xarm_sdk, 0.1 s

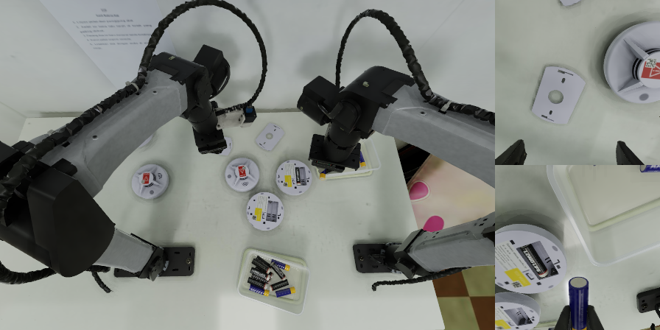R 209 -120 115, -15 -5 -99, -29 -95 9, 13. L 302 152 106, 6 -10 -99, -97 -23 -3, 73. Camera 43 73 624, 33 -1 -94, -2 -100 0
right.set_servo_cartesian([209.1, -119.8, 115.5, 174.7, 7.6, -17.3])
right.set_gripper_position(121)
left.set_servo_cartesian([302.5, 152.2, 105.9, -178.0, -6.3, -77.0])
left.set_gripper_position(670)

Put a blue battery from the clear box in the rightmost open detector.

right.set_servo_cartesian([207.3, -92.6, 113.5, 179.4, 7.9, -3.8])
right.set_gripper_position(78)
left.set_servo_cartesian([322.4, 159.4, 106.3, -180.1, -7.9, -92.6])
left.set_gripper_position(676)
